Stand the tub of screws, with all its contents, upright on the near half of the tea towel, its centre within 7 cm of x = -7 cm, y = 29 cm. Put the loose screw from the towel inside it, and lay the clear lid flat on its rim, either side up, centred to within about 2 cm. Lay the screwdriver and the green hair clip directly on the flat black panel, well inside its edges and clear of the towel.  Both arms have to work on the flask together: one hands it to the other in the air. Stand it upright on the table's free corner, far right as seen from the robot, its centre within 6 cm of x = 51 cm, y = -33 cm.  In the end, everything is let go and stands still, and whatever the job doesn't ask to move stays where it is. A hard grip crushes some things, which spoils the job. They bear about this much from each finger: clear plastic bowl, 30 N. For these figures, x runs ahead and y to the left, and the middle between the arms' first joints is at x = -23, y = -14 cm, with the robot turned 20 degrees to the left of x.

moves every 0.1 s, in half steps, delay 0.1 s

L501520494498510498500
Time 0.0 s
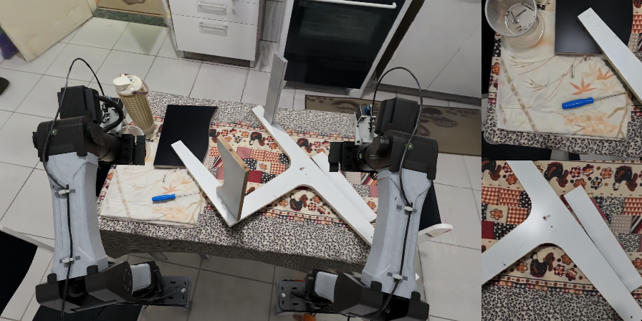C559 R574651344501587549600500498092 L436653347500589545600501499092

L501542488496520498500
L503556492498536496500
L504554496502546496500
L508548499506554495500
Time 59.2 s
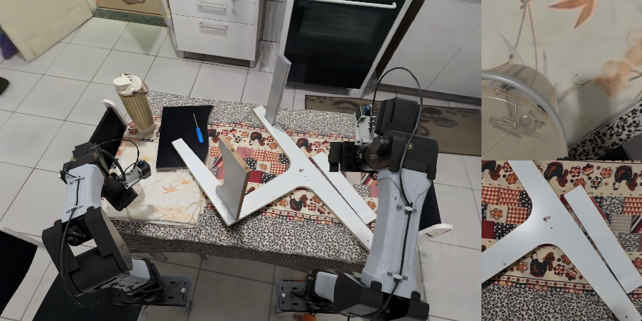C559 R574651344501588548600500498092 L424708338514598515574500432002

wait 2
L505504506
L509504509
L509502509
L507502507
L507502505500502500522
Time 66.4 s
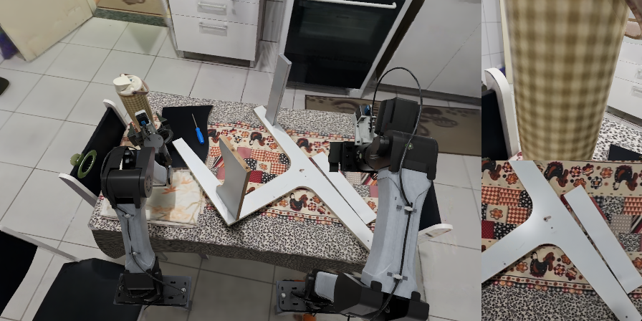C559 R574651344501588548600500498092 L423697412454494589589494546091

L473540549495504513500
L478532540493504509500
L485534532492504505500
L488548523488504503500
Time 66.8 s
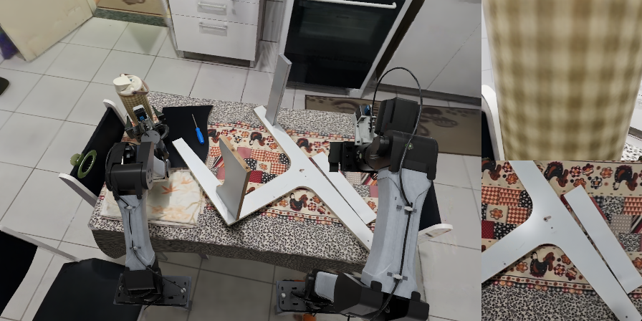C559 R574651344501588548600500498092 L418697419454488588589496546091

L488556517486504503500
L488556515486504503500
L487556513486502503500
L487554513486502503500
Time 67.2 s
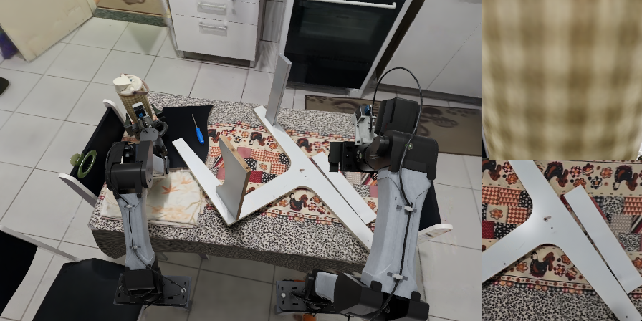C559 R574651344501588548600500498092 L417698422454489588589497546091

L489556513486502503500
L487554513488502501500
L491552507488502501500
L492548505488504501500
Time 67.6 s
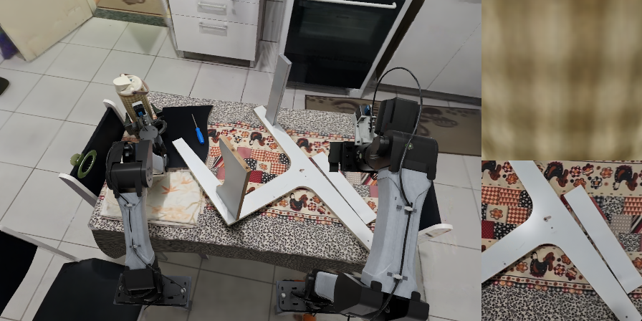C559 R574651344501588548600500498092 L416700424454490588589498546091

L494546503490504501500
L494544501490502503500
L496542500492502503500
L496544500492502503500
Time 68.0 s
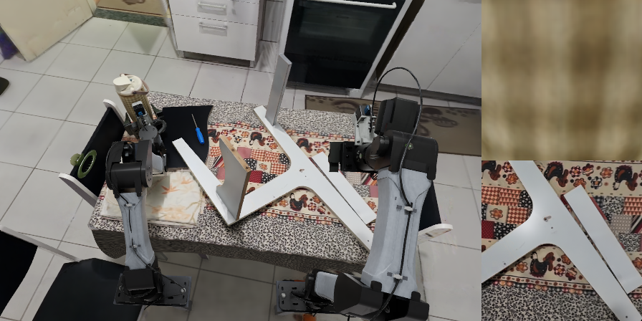C559 R574651344501588548600500498092 L416701425455491589589498545091

L496536500492502501500
L498518500
hold
hold
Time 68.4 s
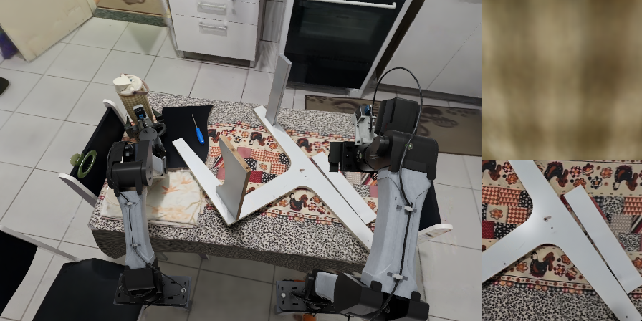C559 R574651344501588548600500498092 L415706425455494589589500545091

hold
L500502500500500500460
L500502500500500500460
L500502500500500500460
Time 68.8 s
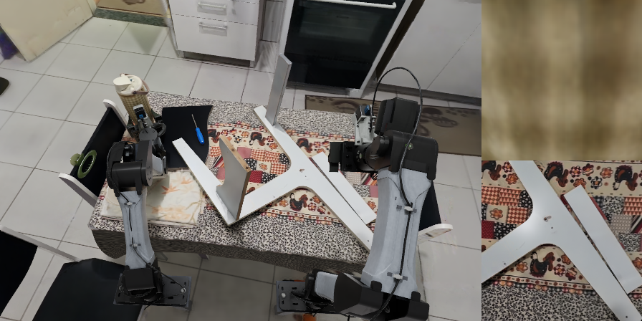C559 R574651344501588548600500498092 L415706425455494589589500545077

L500502500500500500460
L500502500500500500460
L500454500504500502490
L500404500508500501490
L500372500510500501490
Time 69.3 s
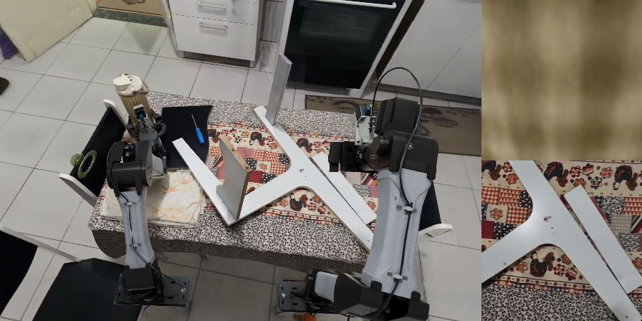C559 R574651344501588548600500498092 L415706425455494589590500545077

L500340498514500503490
L499344494523500504490
L499348494530498503490
L497350494534498502490
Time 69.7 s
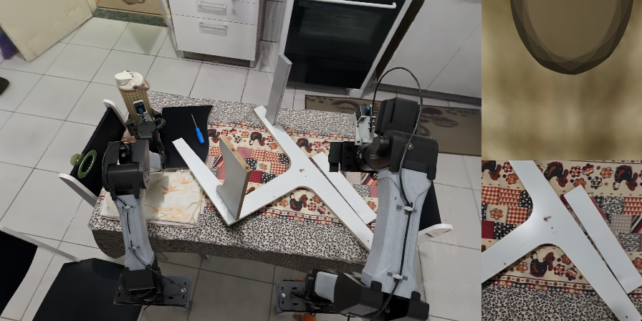C559 R574651344501588548600500498092 L415705425456505590590505543077

L497348494535498504490
L497348494535498504490
L497350494534498502490
L498352496534498502490
L498356498528498503490
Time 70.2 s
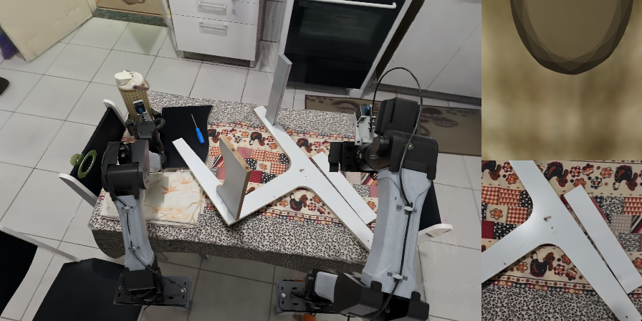C559 R574651344501588548600500498092 L415703425456504590590505544077

L498374498518498502490
L498410498512498501490
L500448500506500499490
L498482502
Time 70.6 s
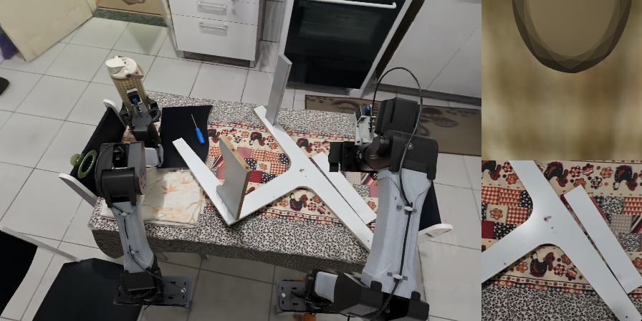C559 R574651344501588548600500498092 L416688425456495590590501544077

L498492502
L498486502
L498486502
L498484502
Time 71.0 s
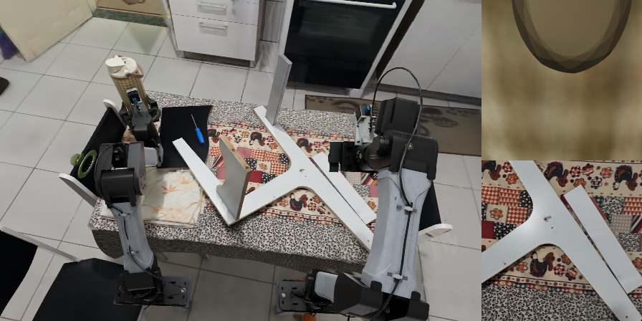C559 R574651344501588548600500498092 L416688425456497590590502544077

L498484502
L498482502
L498480502
L498482502
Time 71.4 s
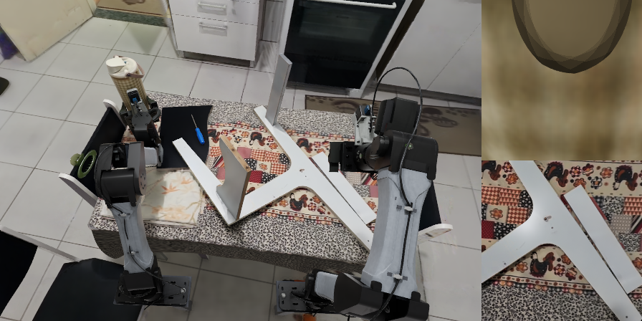C559 R574651344501588548600500498092 L415688425456497590590502544077

L500484502
L500488502
L500492502
L500494504
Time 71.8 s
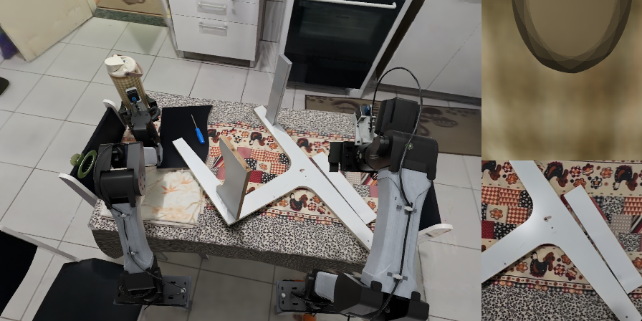C559 R574651344501588548600500498092 L415687425456497590590502544077

L500496502
hold
hold
hold
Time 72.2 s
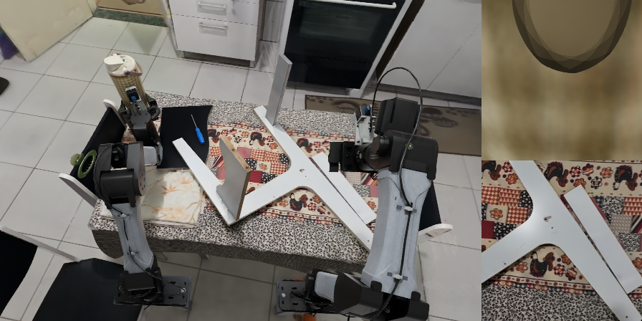C559 R574651344501588548600500498092 L415686425456496590590501544077

L521482494504510502490
L543460488508520501490
L545462485508520501490
L568476481504534502490
L588506479496544502490
L608540477486552503490
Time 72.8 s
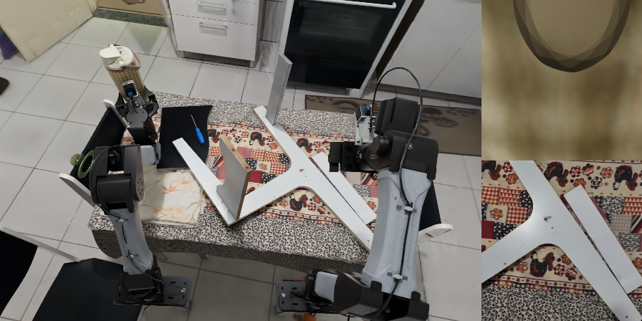C559 R574651344501588548600500498092 L419674423463486592593498537077

L623558479484558504490
R489494507510492503500 L631558480484562504490
R475490515523484508500 L630552478486562501490
R461500530528474513500 L628542473488562501490
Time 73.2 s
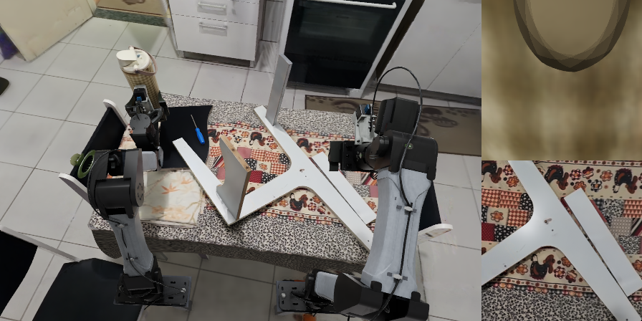C559 R574651344501587549600500498092 L430676421482489598598500518077

R452510537528466517500 L623536469490560501490
R446522546526462521500 L621534469490560501490
R445528548525460524500 L621536467490560501490
R442522544527460523500 L623534467492560503490
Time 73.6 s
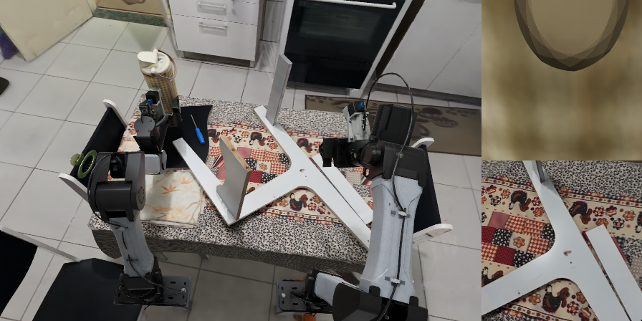C559 R568653354486575564599507513092 L448676418512490599599500488077

R442516540529458523500 L623532465492560503490
R441512536531458523500 L623526465492560503490
R439510534531458523500 L621518465494558503490
R453508517520468518500 L590516473494544503490
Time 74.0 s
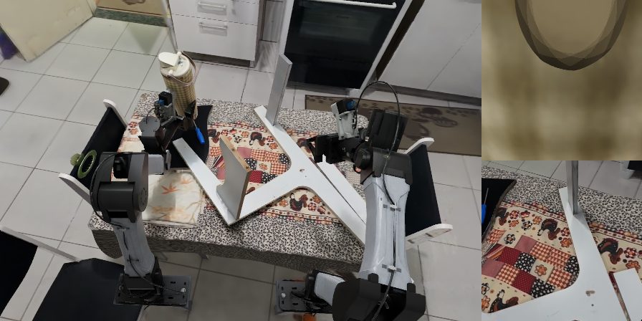C559 R562656362469563571595512530092 L461676416535490593594501465077

R454512519518468518500 L588512475496544502490
R453514531524466520500 L590506477496546502490
R448522538526462521500 L600504476498550500490
R443530536521460524500 L612510470496554502490
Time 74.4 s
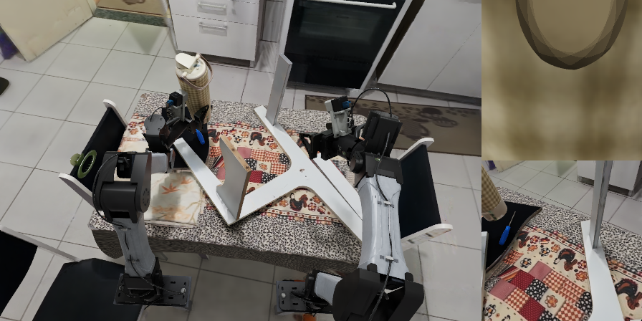C559 R556655370452544576587511548092 L475674412556490582582502443077

R439528532521458524500 L617524466492556503490
R435528533521458526500 L615538466488558503490
R433530529519456526500 L609548469486556503460
R436534527515458527500 L604558475484554506460
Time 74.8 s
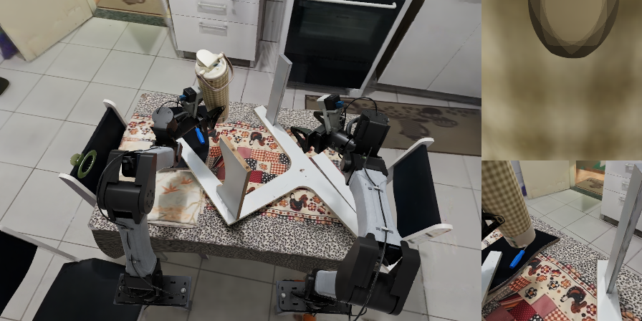C559 R549656379436524573576505565092 L491666407577486563564507423076

R451532511502468522500 L575576486481538506460
R456528507498470520500 L567588489476532504490
R461516510504472516500 L560590494476530504490
R461518514506474516500 L556586500476526504490
